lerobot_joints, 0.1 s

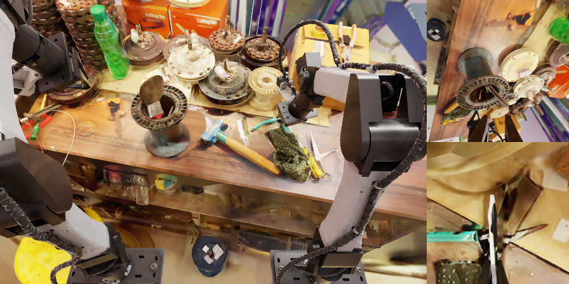R joints 1 112 74 -37 -6 -18, 412 -209 26, 26 10 -96, 33 -94 -1, 7. L joints 19 90 105 -87 18 -89, 311 284 281, 38 -19 -91, 90 30 31, 18. Camera -102 11 686, 55 0 -84, 1 -100 1
{"right_j1.pos": 0.9, "right_j2.pos": 112.0, "right_j3.pos": 74.2, "right_j4.pos": -37.1, "right_j5.pos": -5.5, "right_j6.pos": -17.7, "right_grip.pos": 8, "left_j1.pos": 19.2, "left_j2.pos": 89.7, "left_j3.pos": 104.9, "left_j4.pos": -87.3, "left_j5.pos": 18.0, "left_j6.pos": -88.9, "left_grip.pos": 19}

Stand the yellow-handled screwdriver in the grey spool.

{"right_j1.pos": 1.5, "right_j2.pos": 106.7, "right_j3.pos": 76.9, "right_j4.pos": -43.7, "right_j5.pos": -5.5, "right_j6.pos": -17.3, "right_grip.pos": 0, "left_j1.pos": 19.2, "left_j2.pos": 89.7, "left_j3.pos": 104.9, "left_j4.pos": -87.3, "left_j5.pos": 18.0, "left_j6.pos": -88.9, "left_grip.pos": 19}
